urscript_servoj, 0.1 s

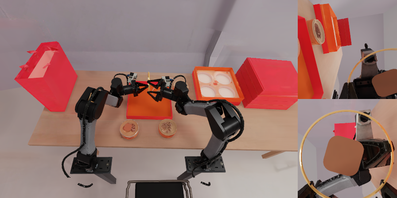R joints 27 100 49 50 -39 89, 369 -1 217, 40 91 -2, -1 -2 -100, 92. L joints -19 123 62 65 58 -86, 422 13 162, 22 -98 3, -13 0 99, 2. Camera -177 27 909, 56 -3 -83, -1 -100 3
servoj([0.4780, 1.7488, 0.8479, 0.8678, -0.6786, 1.5556]) # right
rq_move(3) # right
servoj([-0.3307, 2.1490, 1.0737, 1.1358, 1.0174, -1.4925]) # left
rq_move(248) # left

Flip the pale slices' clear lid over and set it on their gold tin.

servoj([0.4744, 1.7541, 0.8354, 0.8984, -0.6907, 1.5530]) # right
rq_move(0) # right
rq_move(255) # left
